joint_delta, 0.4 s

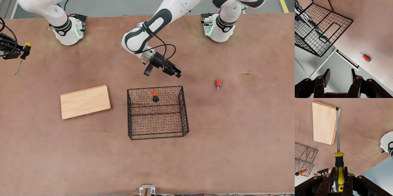R joints 29 -21 -39 -121 17 86 53, 389 -502 401, -24 51 -83, -87 -49 -5, 24. L joints -46 43 -26 -100 61 70 -18, 379 196 153, 45 84 -29, -75 19 -63, 52. Camera 858 30 1040, -36 -1 -93, 1 100 -2

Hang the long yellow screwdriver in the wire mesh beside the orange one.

R539552500555615474530476 L566422484415444580442499
